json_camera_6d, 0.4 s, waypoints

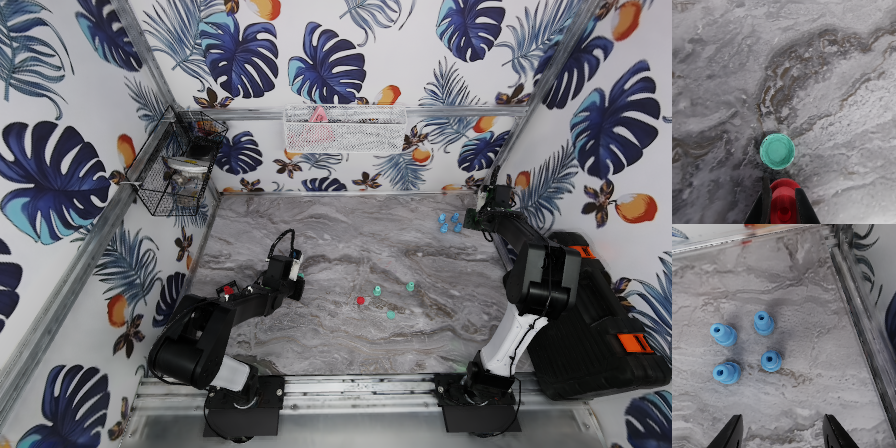R 482 -11 980, 15 1 99, 97 18 -15, 47. L -132 190 933, 21 2 98, 95 24 -21, 16. Camera 884, -1 -63 -78
{"right": {"position": [0.482, -0.011, 0.980], "rotation": [0.175, -0.984, -0.020, 0.973, 0.176, -0.150], "gripper": 0.047}, "left": {"position": [-0.132, 0.190, 0.933], "rotation": [0.242, -0.970, -0.034, 0.948, 0.244, -0.207], "gripper": 0.016}}

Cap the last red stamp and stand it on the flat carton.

{"right": {"position": [0.482, -0.011, 0.980], "rotation": [0.175, -0.984, -0.021, 0.973, 0.176, -0.150], "gripper": 0.048}, "left": {"position": [-0.118, 0.162, 0.892], "rotation": [0.270, -0.962, -0.037, 0.934, 0.271, -0.231], "gripper": 0.000}}
